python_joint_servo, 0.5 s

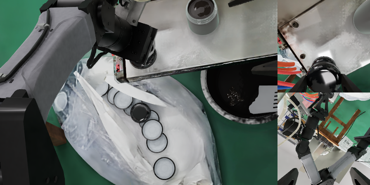R joints -4 62 55 -57 -63 76, 223 -90 554, 25 88 -40, -80 -5 -60, 90. L joints -20 108 74 -40 6 19, 372 79 358, 21 -18 -96, -64 -77 0, 58. Camera 18 -5 1013, 36 15 -92, -24 -94 -25
right.servo_j([-0.066, 1.089, 0.959, -0.998, -1.102, 1.331])
right.gripper.move(0.090)
left.servo_j([-0.349, 1.879, 1.293, -0.704, 0.106, 0.324])
left.gripper.move(0.058)

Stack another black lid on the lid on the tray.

left.servo_j([-0.356, 1.927, 1.265, -0.668, 0.086, 0.321])
left.gripper.move(0.051)
